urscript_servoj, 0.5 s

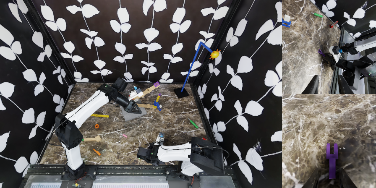R joints 72 81 29 -37 43 93, 161 -171 19, 64 -21 -73, -34 -94 -3, 34. L joints -34 108 106 -63 52 11, 281 -42 249, -23 -79 -56, -74 -23 63, 33. Camera -118 -48 892, 64 -1 -77, 0 -100 1
servoj([1.2623, 1.4224, 0.4987, -0.6483, 0.7560, 1.6158]) # right
rq_move(161) # right
servoj([-0.6010, 1.8927, 1.8435, -1.0989, 0.9009, 0.1909]) # left
rq_move(164) # left

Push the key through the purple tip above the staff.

servoj([1.2394, 1.4445, 0.4817, -0.6153, 0.7723, 1.6000]) # right
rq_move(160) # right
rq_move(163) # left
